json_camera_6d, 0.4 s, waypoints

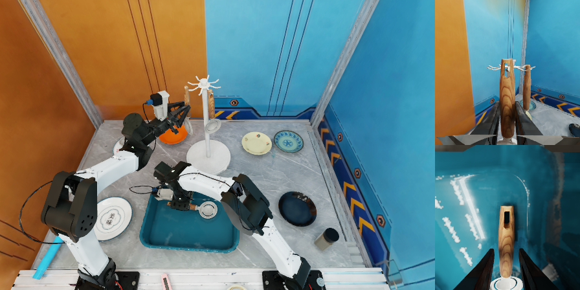R -135 237 896, -7 59 80, 15 -79 59, 39. L -112 -134 777, 75 -62 21, 63 59 -50, 23. Camera 868, 0 -64 -77
{"right": {"position": [-0.135, 0.237, 0.896], "rotation": [-0.986, -0.161, 0.037, 0.151, -0.791, 0.593], "gripper": 0.039}, "left": {"position": [-0.112, -0.134, 0.777], "rotation": [-0.187, -0.513, -0.838, 0.633, 0.590, -0.502], "gripper": 0.023}}

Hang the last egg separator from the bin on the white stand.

{"right": {"position": [-0.131, 0.242, 0.900], "rotation": [-0.985, -0.162, 0.059, 0.165, -0.786, 0.596], "gripper": 0.040}, "left": {"position": [-0.112, -0.134, 0.777], "rotation": [-0.188, -0.513, -0.838, 0.634, 0.588, -0.502], "gripper": 0.017}}
